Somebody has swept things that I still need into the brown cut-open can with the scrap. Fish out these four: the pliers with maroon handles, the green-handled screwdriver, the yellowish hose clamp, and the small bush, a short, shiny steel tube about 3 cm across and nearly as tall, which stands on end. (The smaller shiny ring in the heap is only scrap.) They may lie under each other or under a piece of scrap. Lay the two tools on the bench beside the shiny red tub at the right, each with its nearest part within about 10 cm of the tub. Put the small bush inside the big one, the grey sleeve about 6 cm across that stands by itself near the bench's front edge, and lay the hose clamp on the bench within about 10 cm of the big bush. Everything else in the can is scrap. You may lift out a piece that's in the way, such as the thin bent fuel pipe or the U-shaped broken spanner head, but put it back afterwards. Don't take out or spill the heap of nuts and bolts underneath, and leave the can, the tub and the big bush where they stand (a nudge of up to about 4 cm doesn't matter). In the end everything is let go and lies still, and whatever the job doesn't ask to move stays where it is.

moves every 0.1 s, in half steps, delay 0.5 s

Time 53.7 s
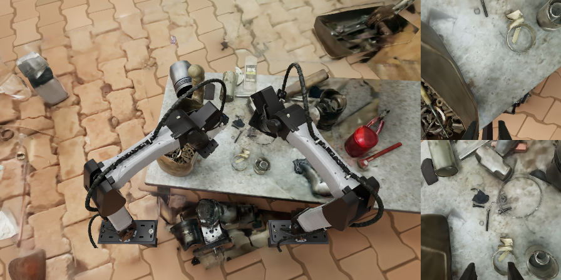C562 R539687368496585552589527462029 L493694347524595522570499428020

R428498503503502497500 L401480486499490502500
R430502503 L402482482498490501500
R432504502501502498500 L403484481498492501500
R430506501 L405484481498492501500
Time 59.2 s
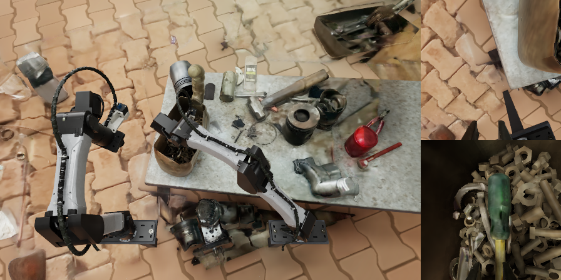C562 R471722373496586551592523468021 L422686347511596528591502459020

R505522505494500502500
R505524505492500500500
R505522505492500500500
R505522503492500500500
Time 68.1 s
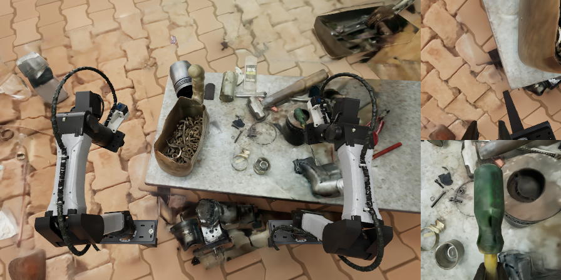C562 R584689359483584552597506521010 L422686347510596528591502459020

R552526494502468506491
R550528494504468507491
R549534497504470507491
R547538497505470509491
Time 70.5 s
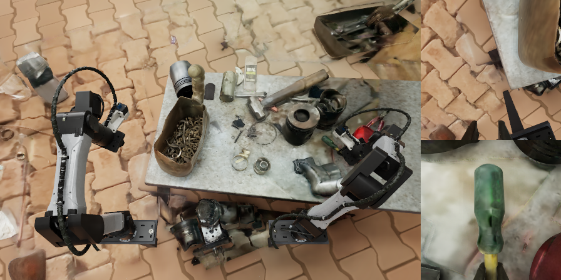C562 R630731359482590539582492556010 L422686347510596528591502459020

R468522488500500521491
R468520488500500523491
R468520488498500523491
R468518488498500523491
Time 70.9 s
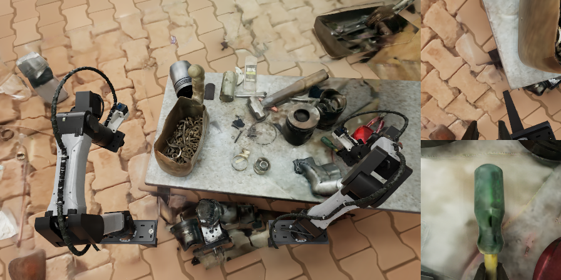C562 R630734359483590540582491556010 L422686347510596528591502459020

R470516490500500521491
R475506490500500516491
R481502493499500513491
R489500497500500508491
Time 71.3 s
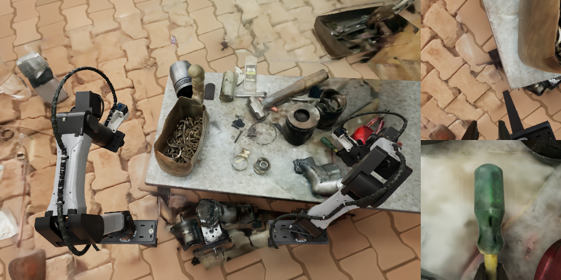C562 R630735359482590540582491556010 L422686347510596528591502459020

R496498501
R501498502
R502498501
hold
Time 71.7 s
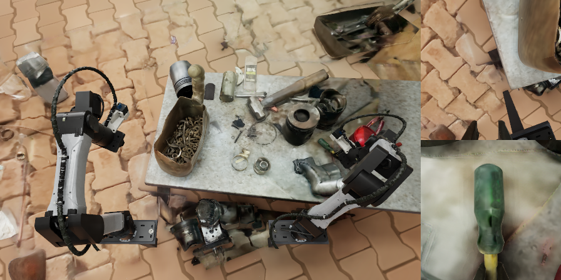C562 R627737357476589540583497556010 L422686347510596528591502459020

hold
hold
hold
hold
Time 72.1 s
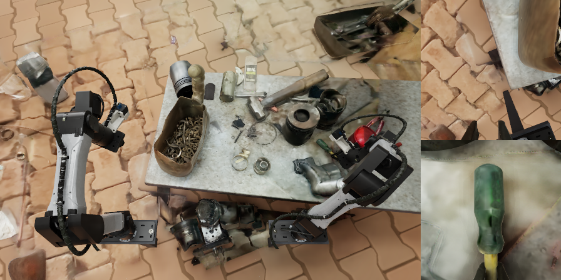C562 R626737357474588540583500556010 L422686347510596528591502459020

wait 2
R502498501499500498516
R501498502499500498516
R501476502499500498513
R501454502
R499428498
R496406493
R489396482
R483396476
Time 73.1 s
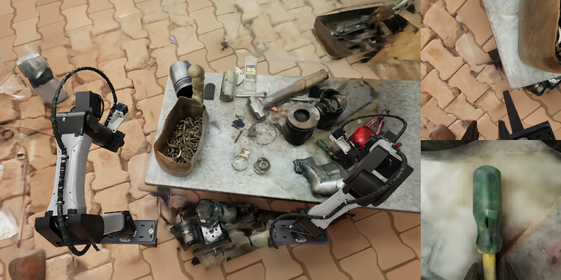C562 R626737357474588540583500556024 L422686347510596528591502459020

R479402469
R476406465
R473406462
R472406460
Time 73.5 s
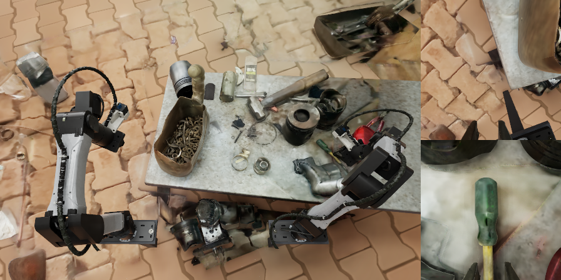C562 R627726357475588541583498556024 L422686347510596528591502459020

R473412462
R473420464
R478446473
R482468480
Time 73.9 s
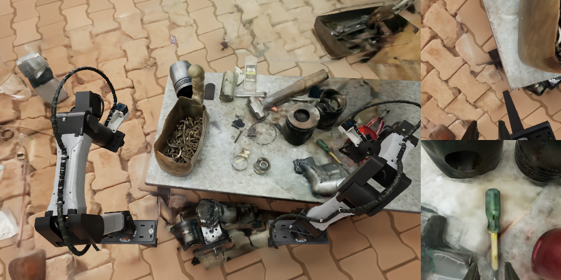C562 R625713354475588541583498556024 L422686347510596528591502459020

R488484487
R491486490
R496486493
R496486495
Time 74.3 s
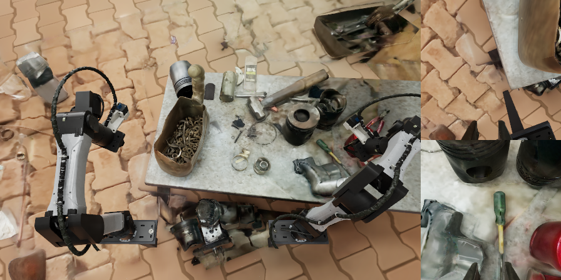C562 R623701351475588541583498556024 L422686347510596528591502459020

R499486496
R499488498
R502492499
R502498499
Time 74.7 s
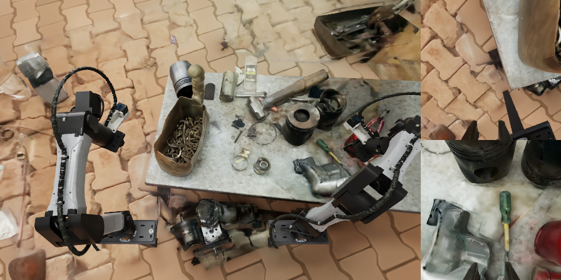C562 R621701349473588539583500556024 L422686347510596528591502459020

hold
hold
hold
hold
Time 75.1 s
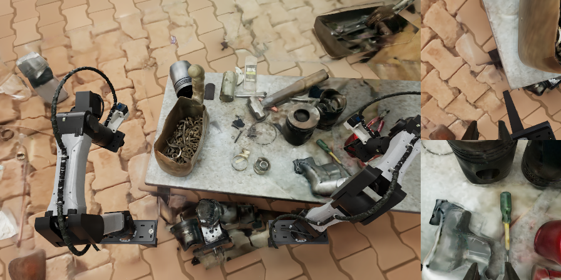C562 R621699349474588540583499556024 L422686347510596528591502459020

hold
hold
hold
hold
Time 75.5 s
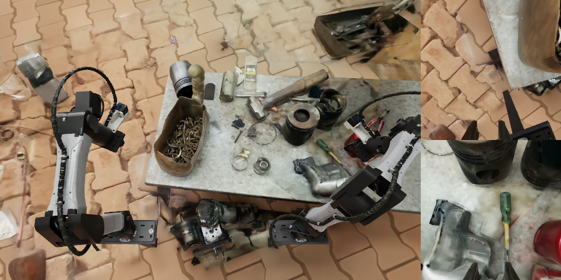C562 R621699349474588540583499556024 L422686347510596528591502459020

hold
hold
hold
hold
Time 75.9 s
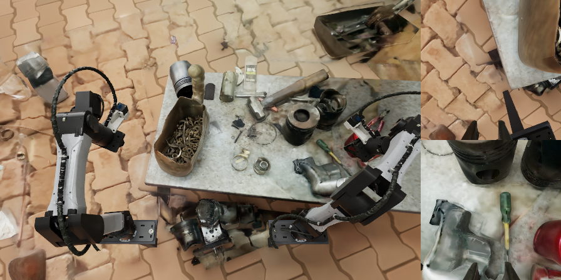C562 R621699349474588540583499556024 L422686347510596528591502459020

hold
hold
hold
hold
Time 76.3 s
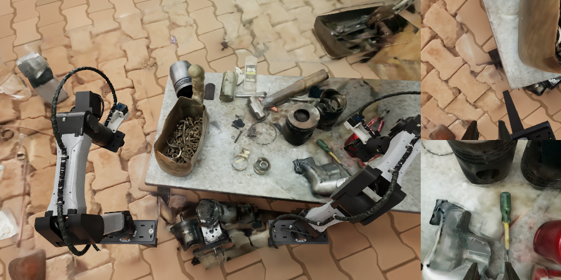C562 R621699349474588540583499556024 L422686347510596528591502459020

done
